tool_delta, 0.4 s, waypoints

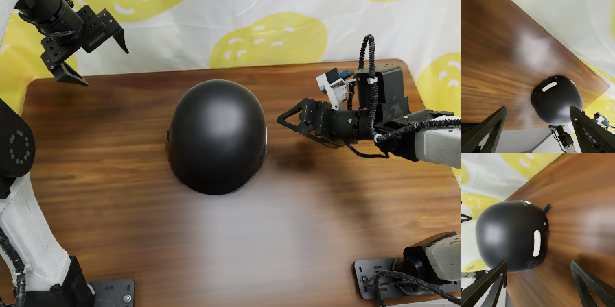R 159 584 349, -71 62 34, 69 71 13, 94. L -223 487 419, 28 95 9, 76 -28 58, 94. Camera 674, 3 90 43, 100 -4 0

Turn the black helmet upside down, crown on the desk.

R485505503544507533500 L479543590509468455500
